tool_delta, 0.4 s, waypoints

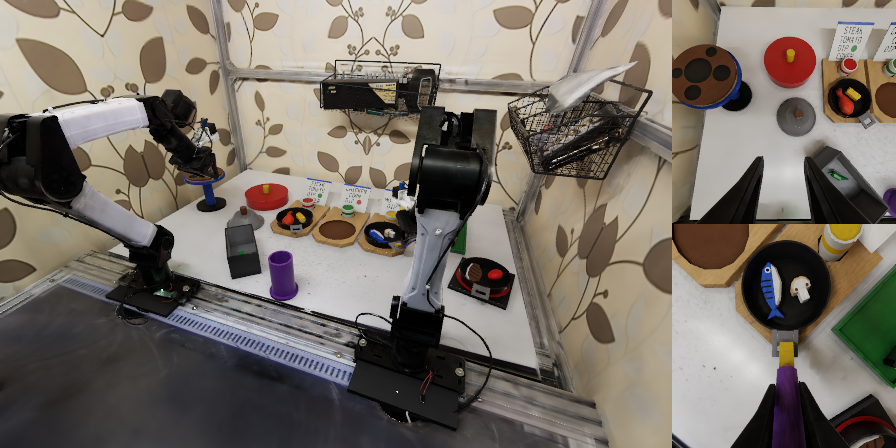R 190 451 668, -15 93 35, 92 0 38, 22. L -362 334 820, 20 82 53, 94 0 -35, 44. Camera 533, 0 52 85, 100 0 0

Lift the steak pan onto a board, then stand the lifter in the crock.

R504499495500471504478 L500500500500500500501
